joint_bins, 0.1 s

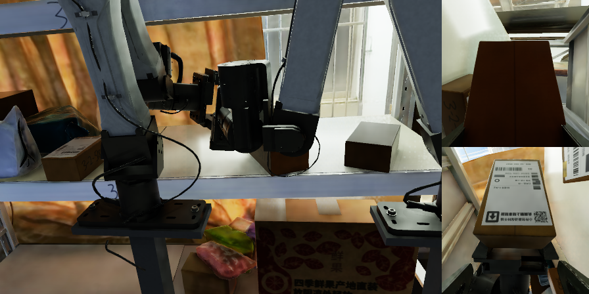R joints 83 112 32 78 65 102, 197 114 146, 95 31 -1, -6 17 -98, 92. L joints 6 78 17 36 62 -66, 288 113 139, 52 -83 -20, 10 -18 98, 78. Camera -416 8 296, 92 18 -35, 17 -98 -8

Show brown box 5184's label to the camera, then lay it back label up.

123 126 127 124 120 131 255 128 128 128 128 128 128 204
